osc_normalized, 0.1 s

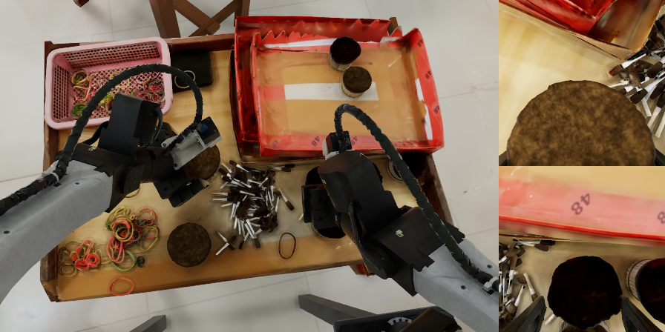R 263 -184 51, 48 0 -88, 2 -100 1, 74. L 347 51 20, 21 -50 -84, -92 -40 1, 92. Camera 151 4 655, 27 -9 -96, -13 -99 6

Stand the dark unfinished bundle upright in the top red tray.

[0.006, 0.000, -0.011, 0.000, 0.000, 0.000, -0.60, -0.001, 0.001, -0.003, -0.019, -0.002, 0.024, -1.00]
